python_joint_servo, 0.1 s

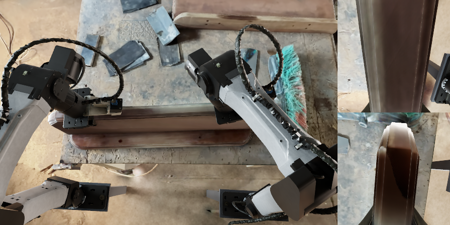R joints 34 100 88 -90 20 116, 255 -180 156, 3 -40 -92, -99 -16 4, 38. L joints -11 79 69 -79 10 74, 220 210 151, -1 -17 -99, -100 -10 3, 38. Camera 52 -12 808, 28 1 -96, 5 -100 0
right.servo_j([0.592, 1.747, 1.533, -1.576, 0.354, 2.025])
right.gripper.move(0.038)
left.servo_j([-0.187, 1.383, 1.211, -1.373, 0.167, 1.283])
left.gripper.move(0.038)

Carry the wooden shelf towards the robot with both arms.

right.servo_j([0.584, 1.736, 1.562, -1.581, 0.374, 2.022])
right.gripper.move(0.000)
left.servo_j([-0.215, 1.353, 1.228, -1.385, 0.154, 1.234])
left.gripper.move(0.000)
